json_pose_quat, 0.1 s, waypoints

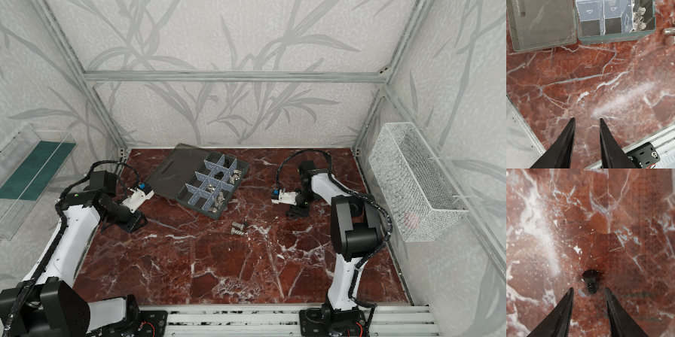R 369 -215 34, 6 27 -96, 98 -21 0, 40. L 271 306 153, 32 -19 -93, -51 -86 0, 30. Camera -118 -62 888, 64 0 -77, 0 -100 0
{"right": {"position": [0.369, -0.215, 0.034], "rotation": [0.088, -0.769, -0.623, -0.112], "gripper": 0.040}, "left": {"position": [0.271, 0.306, 0.153], "rotation": [0.050, 0.947, -0.259, 0.182], "gripper": 0.030}}

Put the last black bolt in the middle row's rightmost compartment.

{"right": {"position": [0.367, -0.214, 0.023], "rotation": [0.083, -0.776, -0.615, -0.111], "gripper": 0.041}, "left": {"position": [0.269, 0.306, 0.152], "rotation": [0.050, 0.946, -0.262, 0.183], "gripper": 0.031}}
